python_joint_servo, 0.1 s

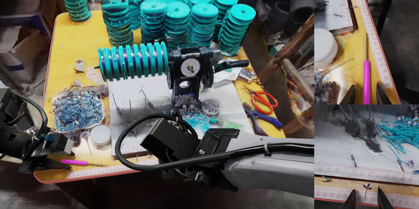R joints 55 94 48 -26 18 41, 225 -73 14, 40 7 -91, 19 -98 1, 29. L joints 0 101 47 -45 44 104, 231 193 14, -12 -69 -71, -99 16 1, 29. Camera 43 -4 560, 53 -6 -85, -7 -100 2
right.servo_j([0.960, 1.648, 0.830, -0.453, 0.306, 0.721])
right.gripper.move(0.029)
left.servo_j([-0.001, 1.770, 0.815, -0.793, 0.772, 1.808])
left.gripper.move(0.029)

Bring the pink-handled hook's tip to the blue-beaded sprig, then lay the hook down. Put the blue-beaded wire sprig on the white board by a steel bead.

right.servo_j([0.960, 1.653, 0.830, -0.456, 0.304, 0.723])
right.gripper.move(0.028)
left.servo_j([-0.003, 1.776, 0.807, -0.791, 0.777, 1.802])
left.gripper.move(0.028)
